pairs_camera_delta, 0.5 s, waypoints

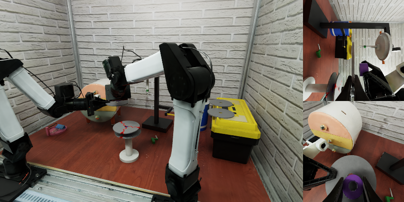R -156 -21 758, -21 22 95, 97 -9 23, 31. L -212 8 780, 98 -6 19, 0 -95 -31, 4. Camera 462, 0 -95 -32

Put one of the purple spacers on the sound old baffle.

R: position x=-6 y=-8 z=+15 rotation rx=+1.2 ry=+2.3 rz=+1.7 grip=-7 | L: rotation rx=+0.0 ry=+0.0 rz=-0.1 grip=-4
